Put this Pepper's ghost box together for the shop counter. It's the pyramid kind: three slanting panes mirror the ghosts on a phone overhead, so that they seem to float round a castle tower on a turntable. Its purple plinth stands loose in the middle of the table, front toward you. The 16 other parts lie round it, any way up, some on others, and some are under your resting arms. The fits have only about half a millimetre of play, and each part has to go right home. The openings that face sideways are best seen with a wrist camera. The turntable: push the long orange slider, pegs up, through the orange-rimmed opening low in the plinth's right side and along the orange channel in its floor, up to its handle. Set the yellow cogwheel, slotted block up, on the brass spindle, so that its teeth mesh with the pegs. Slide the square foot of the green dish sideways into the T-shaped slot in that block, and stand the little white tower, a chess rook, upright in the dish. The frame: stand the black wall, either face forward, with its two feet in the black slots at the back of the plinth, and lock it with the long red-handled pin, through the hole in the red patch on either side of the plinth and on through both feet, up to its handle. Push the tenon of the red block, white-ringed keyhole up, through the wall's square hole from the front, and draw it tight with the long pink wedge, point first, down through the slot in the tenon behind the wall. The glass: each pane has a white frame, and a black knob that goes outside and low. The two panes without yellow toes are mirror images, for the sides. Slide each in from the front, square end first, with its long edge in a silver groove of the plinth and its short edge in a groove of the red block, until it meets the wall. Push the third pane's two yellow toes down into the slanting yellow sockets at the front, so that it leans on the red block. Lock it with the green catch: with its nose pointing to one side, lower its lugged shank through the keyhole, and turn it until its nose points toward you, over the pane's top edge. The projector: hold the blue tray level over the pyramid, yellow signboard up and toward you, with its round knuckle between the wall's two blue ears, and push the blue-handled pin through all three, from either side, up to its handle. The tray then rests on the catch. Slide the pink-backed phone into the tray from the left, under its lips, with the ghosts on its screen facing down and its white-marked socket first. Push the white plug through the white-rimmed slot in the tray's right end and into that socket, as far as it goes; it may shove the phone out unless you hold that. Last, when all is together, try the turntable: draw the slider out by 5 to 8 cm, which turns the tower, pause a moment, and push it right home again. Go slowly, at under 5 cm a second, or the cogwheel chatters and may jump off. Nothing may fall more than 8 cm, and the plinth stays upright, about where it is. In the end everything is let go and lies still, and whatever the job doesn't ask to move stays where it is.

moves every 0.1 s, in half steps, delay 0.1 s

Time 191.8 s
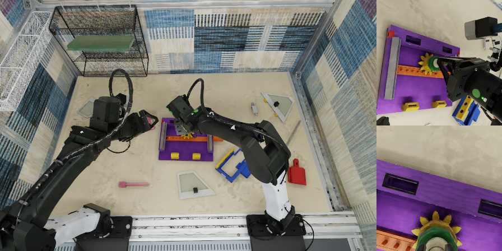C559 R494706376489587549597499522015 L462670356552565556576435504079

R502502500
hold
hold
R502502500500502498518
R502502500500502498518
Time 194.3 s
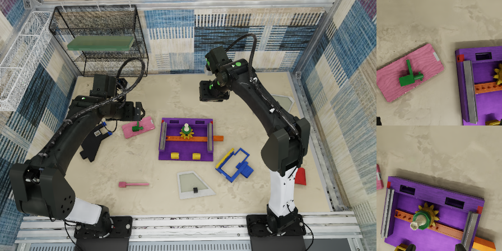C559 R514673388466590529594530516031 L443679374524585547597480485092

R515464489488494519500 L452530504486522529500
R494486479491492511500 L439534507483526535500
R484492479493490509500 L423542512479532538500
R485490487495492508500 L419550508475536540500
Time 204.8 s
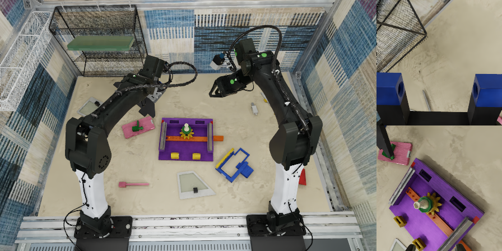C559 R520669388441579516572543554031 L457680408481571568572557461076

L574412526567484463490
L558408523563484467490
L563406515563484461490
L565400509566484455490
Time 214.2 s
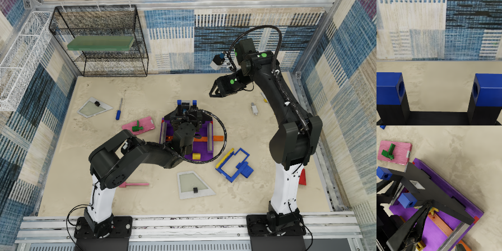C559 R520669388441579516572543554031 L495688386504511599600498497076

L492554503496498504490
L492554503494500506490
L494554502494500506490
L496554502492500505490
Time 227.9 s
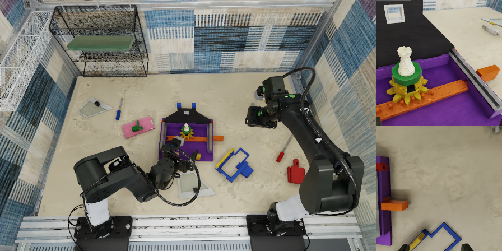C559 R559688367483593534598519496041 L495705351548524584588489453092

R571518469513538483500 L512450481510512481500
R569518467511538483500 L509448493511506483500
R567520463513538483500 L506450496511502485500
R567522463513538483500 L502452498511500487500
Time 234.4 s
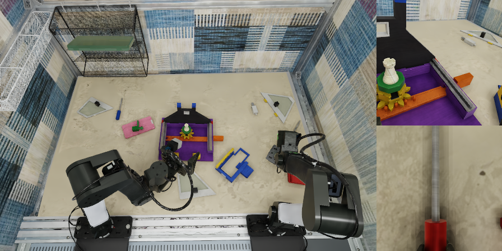C559 R594723346529587540581500441016 L497698347557517581582483446092

R500500500500500500485
R500474502
R500448504
R499412516494488498490
R499382534492478497490
R498384546484466495490
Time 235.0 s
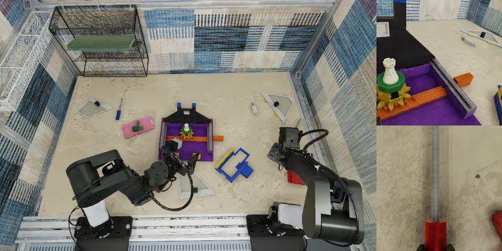C559 R594716348528587540582499443016 L497698347557517581582483446092

R495404540476456496490
R492428527468450495490
R490440521464446497490
R488438519468444497490
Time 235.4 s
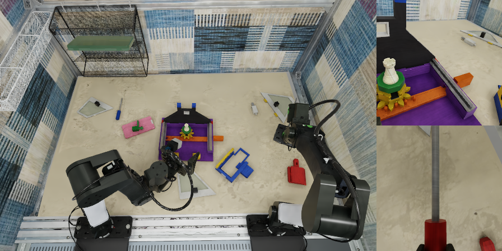C559 R594700359523589539592494460016 L497698347557517581582483446092

R488430523472444500490
R488428519474442500490
R487428517474442502490
R485430509476440502490
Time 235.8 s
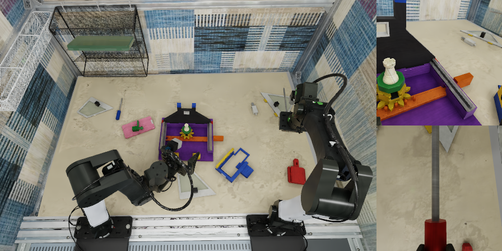C559 R594689366516593534598489486016 L497698347557517581582483446092

R484430503476440504490
R480432496477440506490
R480434494477440508490
R477440488479440508490
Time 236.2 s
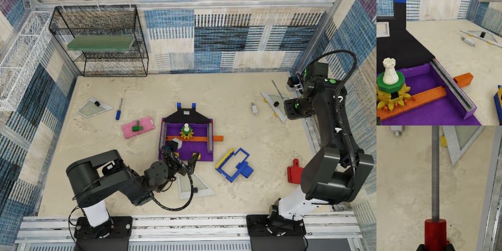C559 R594678371509595530599488511016 L497698347557517581582483446092

R477444484481438511490
R475468484481438513490
R477488490483438515490
R478524498483438515490
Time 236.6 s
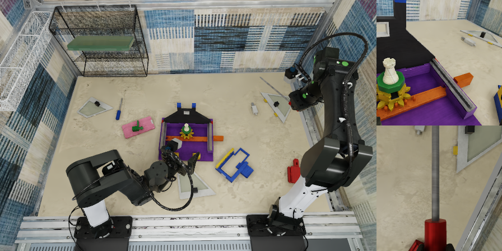C559 R593669373498597525591491541016 L497698347557517581582483446092

R479546506487438517490
R481558513490438519490
R482558519496440520490
R484560523500440522490
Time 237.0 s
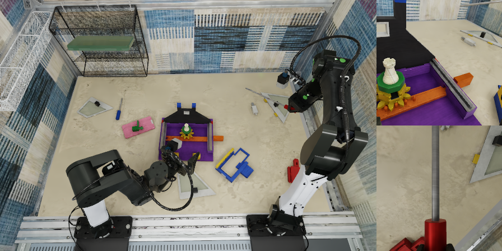C559 R593678375487598514576500565016 L497698347557517581582483446092

R484560527504440522490
R484562525506440525490
R484564523508440525490
R482562521512442527490
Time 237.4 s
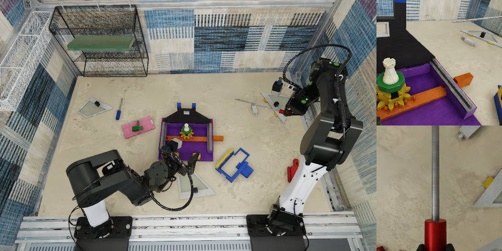C559 R593690379476597508555506584016 L497698347557517581582483446092

R482562521514442529490
R481564517516444529490
R479566512516444531490
R467564511518450529490
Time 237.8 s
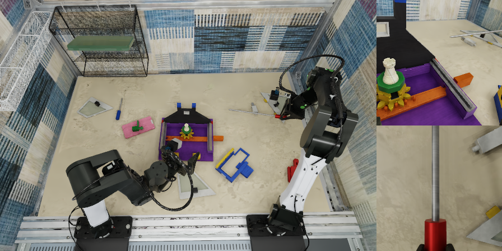C559 R593703382465594505530506595016 L497698347557517581582483446092

R457560507516458529490
R454550502512466525490
R448540500506476523490
R446530498503486518490
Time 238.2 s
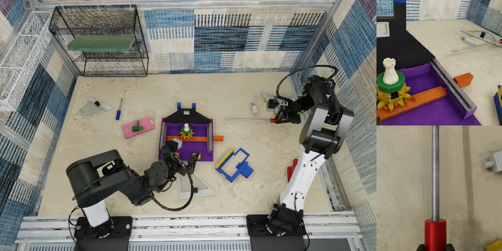C559 R592712384458591504511501599016 L497698347557517581582483446092

R446522494499492516490
R446516492497494516490
R452510492497496514490
R457506491495498514490
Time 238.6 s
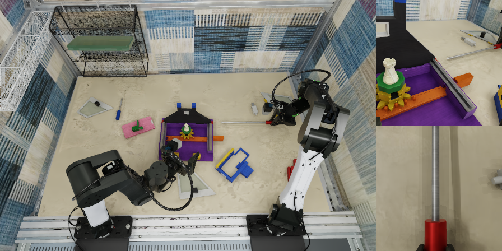C559 R588718385455589504505498600016 L497698347557517581582483446092

R459506487493500513490
R457504487493500513490
R455504484493500513490
R459500485491502513490
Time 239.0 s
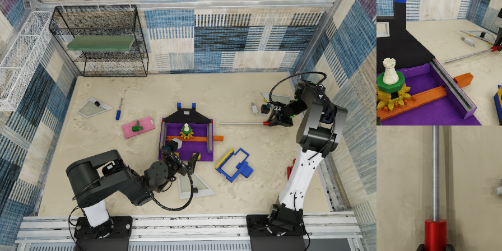C559 R586720385455589505504496600016 L497698347557517581582483446092

R465494487493502511490
R471490488493502511490
R471488486491502511490
R471488484491502511490
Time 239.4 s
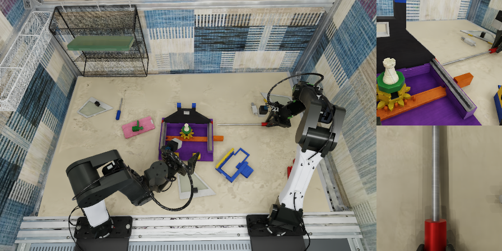C559 R585722385455589505503496600016 L497698347557517581582483446092

R471488484491502511490
R473488484491502511490
R481488484493502509490
R489490489496502506490
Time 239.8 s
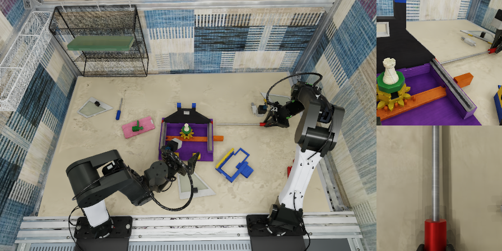C559 R583721385453588504504498600016 L497698347557517581582483446092

R496492494
R500492498
R502494502
R502494502
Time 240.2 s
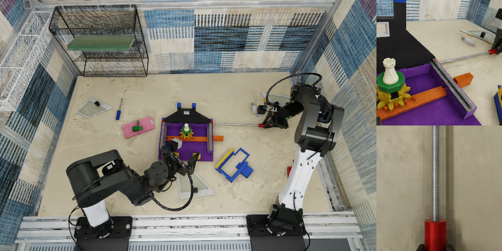C559 R581721383450587501505501600016 L497698347557517581582483446092

R502494502
R504494502
R504494504
R504496504
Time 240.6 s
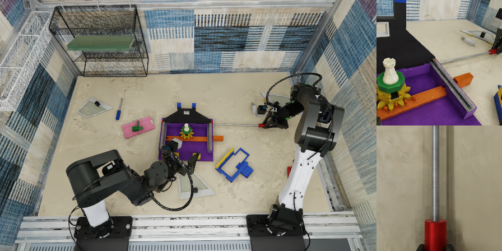C559 R581721383450586501505501600016 L497698347557517581582483446092

R502498504
R502500502
R502500502
hold
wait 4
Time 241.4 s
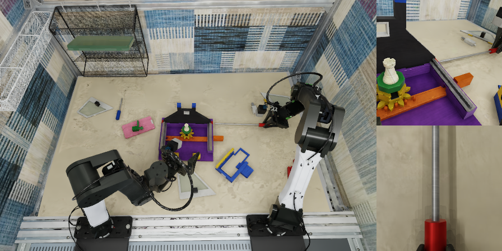C559 R581720383450587502505500600016 L497698347557517581582483446092

R498500502
R492500501
R490500501
R486500501
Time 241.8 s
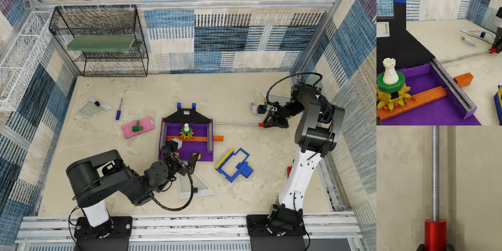C559 R581720383450587503505500600016 L497698347557517581582483446092

R486500503
R486500503
R488500503
R486500501
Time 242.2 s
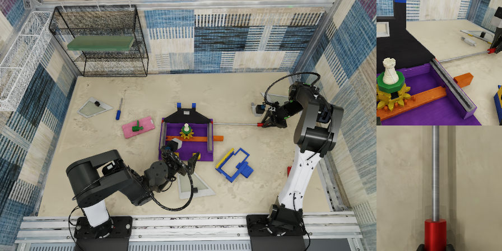C559 R579720384450587503505500600016 L497698347557517581582483446092

R486500501
R486500501
R488500503
R488502503
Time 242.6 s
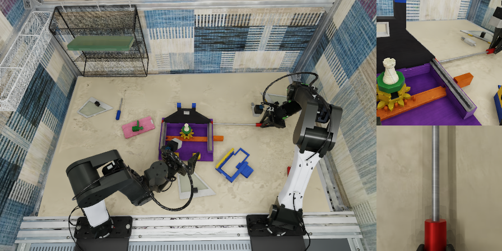C559 R578720383450587502505500600016 L497698347557517581582483446092

R490502501
R492500501
R494500502
R496500504
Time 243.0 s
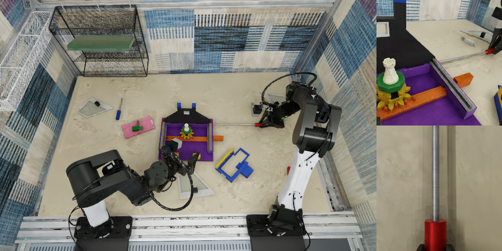C559 R577720383451587502505500600016 L497698347557517581582483446092

R496500502
R496500502
R496500502
hold
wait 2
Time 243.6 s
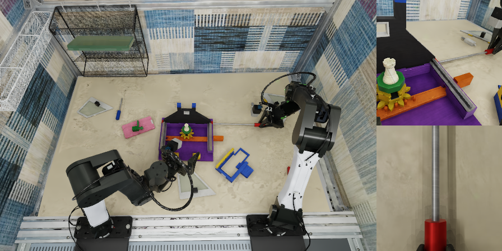C559 R576720383451587502505500600016 L497698347557517581582483446092

hold
L513510511497502510460
L526522522494506522460
L542534533489512533460
L547546536484516545460
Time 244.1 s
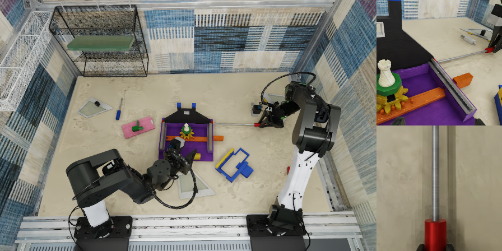C559 R576720383451587502505500600016 L499699349557519580582485445049

L542556529480520553460
L536560523476522556476
L525558514473524558494
L517554511471524558500
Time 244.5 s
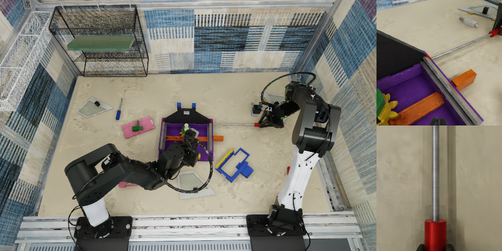C559 R576720383451587502505500600016 L507702356557536574580496440000

L508552503470526556500
L500550498468526552500
L493552491468526548500
L487556487468524546500
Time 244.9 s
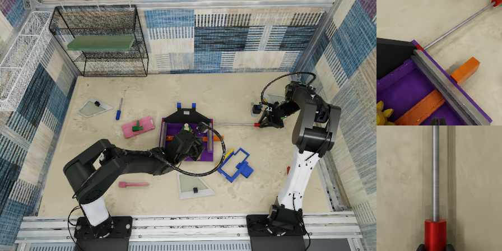C559 R576720383451587502505500600016 L511705360554556563573506432000

L483558483469524542500
L482558478467522540500
L480548478467522536500
L480540478467522534500
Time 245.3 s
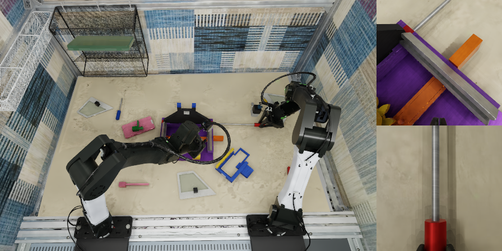C559 R576720383451587502505500600016 L511710360549572550565508425000

L478534476468522530500
L476532474468520528500
L476534472470518526500
L478534472472518524500
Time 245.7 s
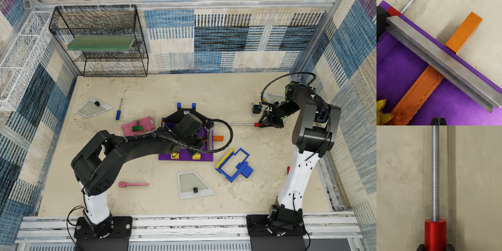C559 R576720383451587502505500600016 L509712360543582537558506419000

L486540477476514518500
L493544483481512515500
L497544486485508509500
L501540486489506507500
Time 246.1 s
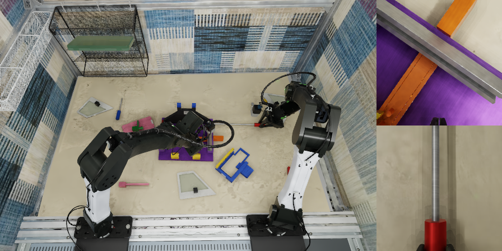C559 R576720383451587502505500600016 L508717358539588527554502416000

L501526490494504504500
L499520492496504502500
L495520492
L495522492
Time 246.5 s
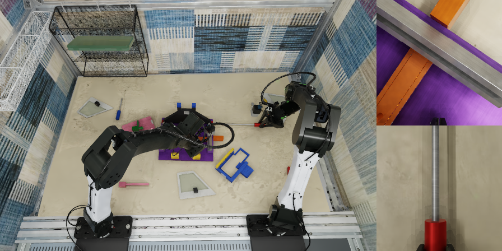C559 R576720383451587502505500600016 L508720358538589525553501415000

L491528487
L489532487
L489532489
L491526491
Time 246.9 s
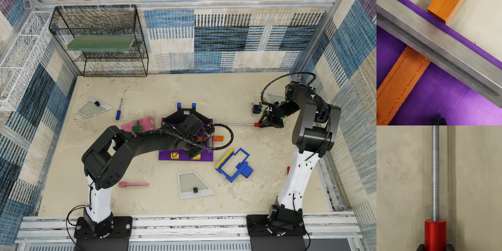C559 R576720383451587502505500600016 L508721357538589525553501415000

L491524491
L491524489496502504500
L491524489494502506500
L489524487494502506500
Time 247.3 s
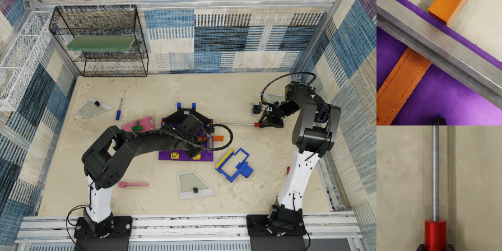C559 R576720383451587502505500600016 L508722358539588526553501415000

L489524487494502506500
L489524487494502506500
L489522487494502506500
L489522487494502506500
L489522487494500506500
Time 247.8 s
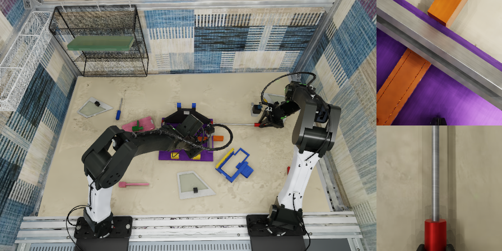C559 R576720383451587502505500600016 L508722358540588525552501415000

L489522487494500506500
L489522487493500508500
L489520487493500508500
L487520487493500508500
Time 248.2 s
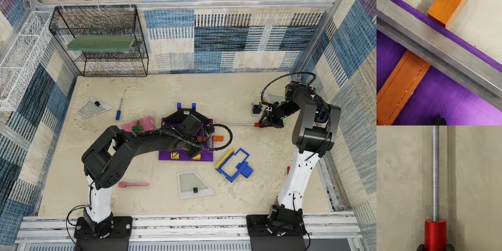C559 R576720383450587502505500600016 L508722358541588525552501414000

R496500502 L487520489493500508500
R490500501 L487520489493500508500
R486500501 L487522487493500508500
R484502503 L487520487493500508500
R484502503 L487520487493500508500
R486502503 L487520487493500508500
R488502503502500500490 L489520489493500508500
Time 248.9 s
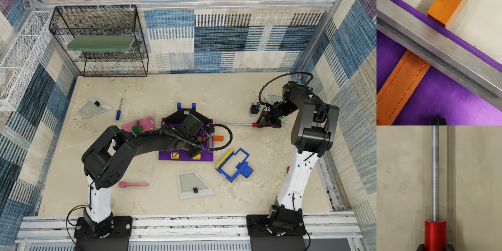C559 R573720384450587502505500600016 L508722358541588525552501414000

R488502503 L489520487493500508500
R488502503 L487522487493500508500
R486500503500498500490 L487520487493500508500
R486500503 L487520489493500508500
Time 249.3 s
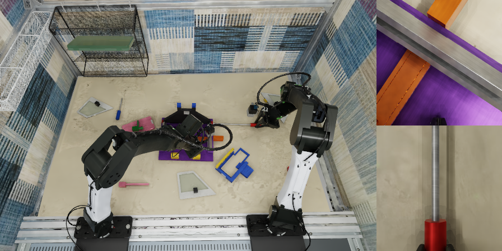C559 R571721384450586503505500600016 L508722358541588525552501414000

R486502503 L489520487493500508500
R490502505500498500490 L489520487493500508500
R492504505500496502490 L489520487493500508500
R494504504 L487522489493500508500
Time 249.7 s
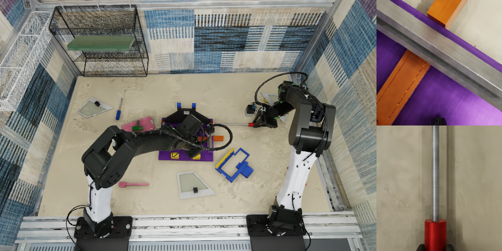C559 R570721384450586502504500600016 L508722358541588525552501414000

R494506502502500502490 L487520489493500508500
R492504499 L487520489493500508500
R490502497500502500490 L489520487493500508500
R492496499 L487522487493500508500
R490494501500500496490 L487520489493500508500
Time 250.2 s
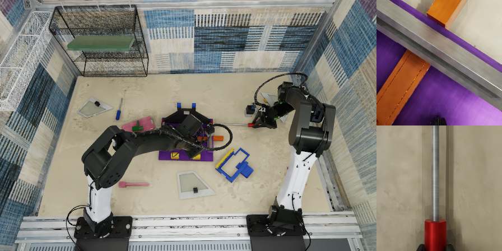C559 R569721384449586503505500600016 L508722358541588525552501414000

R488496505500498496490 L487520489493500508500
R487498507500496498490 L487520487493500508500
R491502507 L487522487493500508500
R495504508500496502490 L487522487493500508500
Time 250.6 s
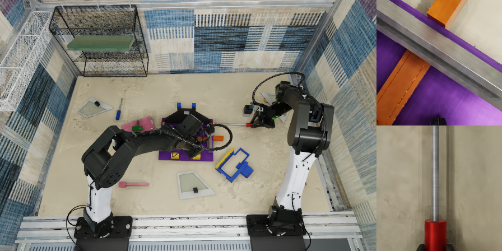C559 R567721384449586503504500600016 L508722358541588525551501414000

R496502506500498500490 L487520487493500508500
R496500504 L487520487493498508500
R490500503 L487520487493500508500
R486500503 L487522487493500508500
R484500505 L487522489493498508500
R484500503 L487522487493500508500
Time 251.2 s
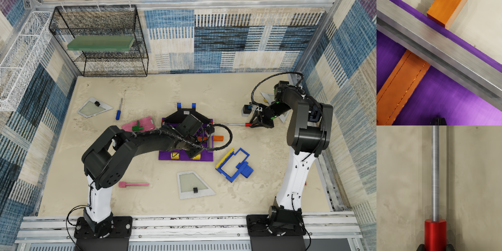C559 R566721384449586502504500600016 L508722358541588525551501414000

R486500503 L487520489495500508500
R486500503 L487520487493498508500
R490500503 L487520487493498508500
R492500503 L487522489493498508500
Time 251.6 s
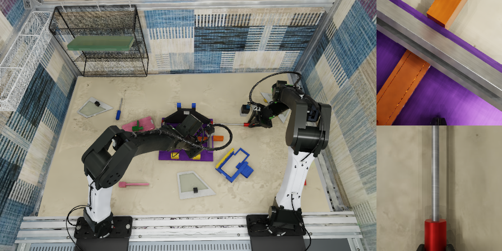C559 R564721384449586502504500600016 L508722358541588525551501414000

R494500502 L487522489493498508500
R496500502 L487520489493498508500
R496500502 L487520487493498508500
R496500502 L487522489493498508500
L487520489493498508500
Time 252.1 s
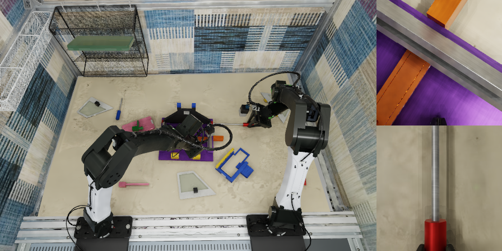C559 R563721384449586502504500600016 L508722358541588525551501414000

L487520489493498508500
L487522487493498508500
L487520487493498508500
L487522489493498508500
L487520489493498508500
L487520489493498508500
L487520489493498508500
L487520489493498508500
R494500502502500502490 L487520489493498508500
R486498501504500504490 L487520489493498508500
R480498500504500506490 L487520487493498508500
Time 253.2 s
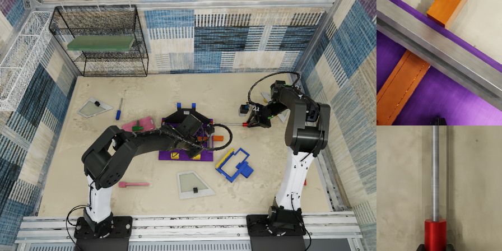C559 R563721384449586502504499600016 L508722358541588525551501414000

R476498500503500508490 L487520487493498508500
R472498500503498510490 L487520489493498508500
R466498499503498510490 L487520489493498508500
R460498501501498510490 L487520489493498508500
